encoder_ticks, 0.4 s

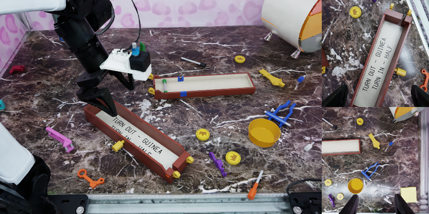R joints 2 71 90 -81 1 3, 261 -292 295, 45 0 -90, 0 -100 0, 47. L joints -23 85 66 -70 27 88, 202 139 137, -17 -42 -89, -94 35 2, 86. Camera -219 45 540, 70 1 -72, 0 -100 -2
2075,2861,3072,1122,2059,2078,47,1788,3013,2794,1254,2352,3050,86

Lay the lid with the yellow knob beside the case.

2075,2861,3072,1122,2059,2078,46,1749,3064,2788,1253,2376,3168,86
